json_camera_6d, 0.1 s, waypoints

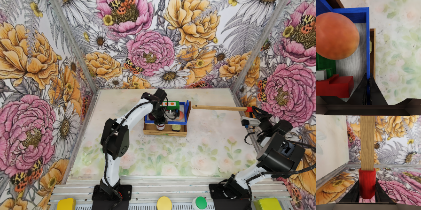R 552 26 851, -22 -75 62, -1 -63 -77, 30. L 48 105 882, 43 55 72, -5 81 -59, 5. Camera 889, 0 -63 -78
{"right": {"position": [0.552, 0.026, 0.851], "rotation": [-0.976, 0.173, -0.134, -0.006, -0.633, -0.774], "gripper": 0.030}, "left": {"position": [0.048, 0.105, 0.882], "rotation": [0.904, -0.215, -0.370, -0.050, 0.805, -0.591], "gripper": 0.005}}

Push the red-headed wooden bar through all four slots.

{"right": {"position": [0.553, 0.026, 0.851], "rotation": [-0.977, 0.172, -0.127, -0.010, -0.629, -0.777], "gripper": 0.000}, "left": {"position": [0.047, 0.117, 0.885], "rotation": [0.905, -0.225, -0.360, -0.061, 0.770, -0.635], "gripper": 0.000}}
